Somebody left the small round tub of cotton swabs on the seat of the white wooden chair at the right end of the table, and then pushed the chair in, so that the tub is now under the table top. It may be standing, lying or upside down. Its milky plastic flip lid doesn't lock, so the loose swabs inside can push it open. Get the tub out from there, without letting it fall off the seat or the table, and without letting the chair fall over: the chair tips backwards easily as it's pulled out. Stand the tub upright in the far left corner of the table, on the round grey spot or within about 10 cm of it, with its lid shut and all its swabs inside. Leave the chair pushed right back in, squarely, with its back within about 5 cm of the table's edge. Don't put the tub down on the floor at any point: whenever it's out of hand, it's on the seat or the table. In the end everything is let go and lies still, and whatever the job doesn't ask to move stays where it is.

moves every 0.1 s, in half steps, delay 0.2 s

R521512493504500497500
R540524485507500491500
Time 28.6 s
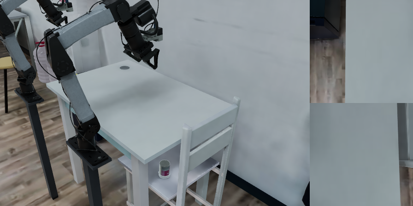C529 R493598496535587534567502426093 L372597625535588532567501425092

R570542475514498484488
R583548468519494478488
R593558464523490475485
R597562466526488473491
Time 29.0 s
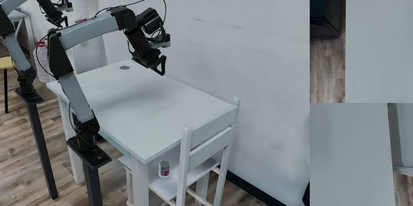C529 R503605493541584535563501423084 L372597625535588532567501425092

R597564468526486473487
R598568472525484477491
R598580476523484481489
R595588480522484483493
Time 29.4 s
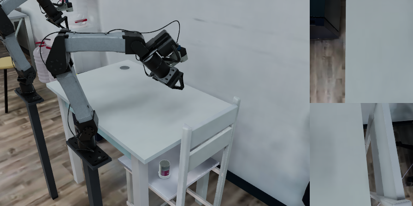C529 R523615484556571543562499422066 L372597625535588532567501425092

R578590490517486490495
R563590498513488496500
R542570505508490497500
R530552504506492499500
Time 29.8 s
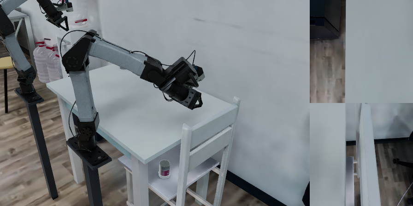C529 R541631480561561551564500423057 L372597625535588532567501425092

R514524502504494499500
R508508501504496499500
R504496501504496497500
R504496501502496496500
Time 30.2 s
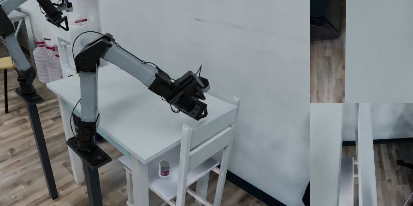C529 R545640480559561553566502425057 L372597625535588532567501425092

R504496501502496496500
R504496499
hold
hold
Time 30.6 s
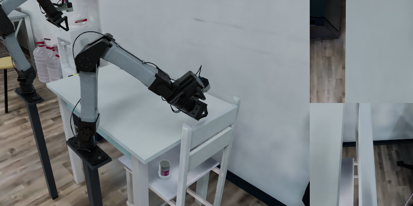C529 R545640480559560554566502425057 L372597625535588532567501425092

hold
hold
hold
hold
